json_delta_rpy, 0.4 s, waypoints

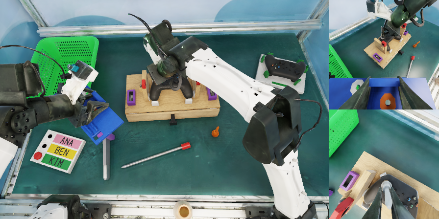R 443 58 142, 45 30 -84, 56 -83 1, 15. L 281 214 238, 55 -53 -64, -69 -72 0, 52. Camera 2 6 708, 47 5 -88, 2 -100 -5

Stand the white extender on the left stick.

{"right": {"position": {"x": -2.0, "y": 0.0, "z": 0.0}, "rotation": {"roll": 0.6, "pitch": -0.8, "yaw": 0.0}, "grip": 0.13}, "left": {"position": {"x": 0.9, "y": 0.8, "z": 0.7}, "rotation": {"roll": 0.4, "pitch": 0.0, "yaw": 0.2}, "grip": 0.54}}
